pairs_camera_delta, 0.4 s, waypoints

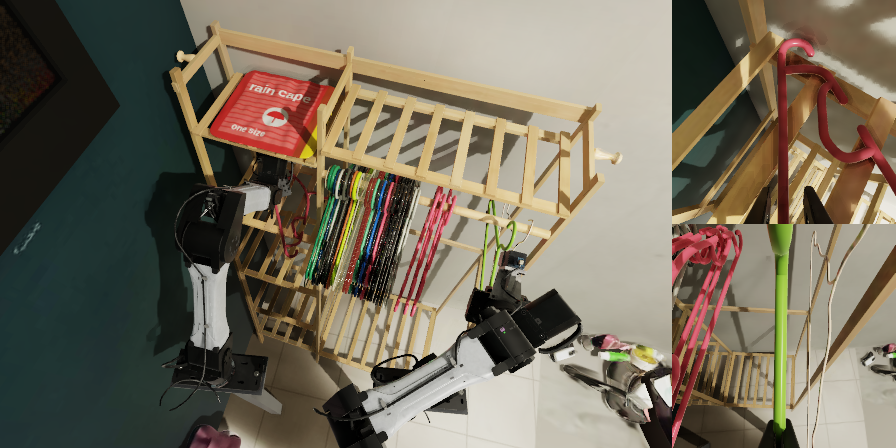R 310 136 737, 21 -25 95, 96 24 -15, 4. L -196 -121 1103, -18 -23 96, 96 -24 12, 23. Camera 921, 1 -51 -86

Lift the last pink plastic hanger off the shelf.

R: position x=-1 y=-3 z=-1 rotation rx=+1.0 ry=-0.7 rz=+0.2 grip=-4 | L: position x=-2 y=+0 z=+0 rotation rx=+0.0 ry=+0.0 rz=-0.1 grip=+1
